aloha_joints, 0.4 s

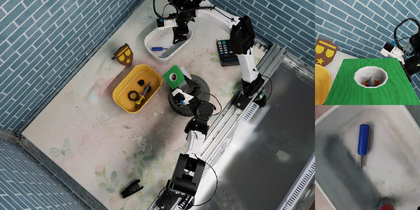R joints -3 121 110 -67 -18 -48, 458 -272 130, 21 31 -93, 74 -67 -6, 93. L joints -70 92 45 46 -52 -35, 263 -48 245, 95 -32 0, -27 -78 56, 72. Camera 72 344 1417, 17 -21 -96, -79 -62 0
[-1.225, 1.613, 0.793, 0.809, -0.905, -0.606, 0.77, -0.045, 2.104, 1.916, -1.169, -0.317, -0.835, 0.99]

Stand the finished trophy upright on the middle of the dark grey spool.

[-1.125, 1.582, 0.725, 0.930, -0.946, -0.956, 0.33, -0.022, 1.939, 1.755, -0.924, -0.534, -0.439, 1.00]
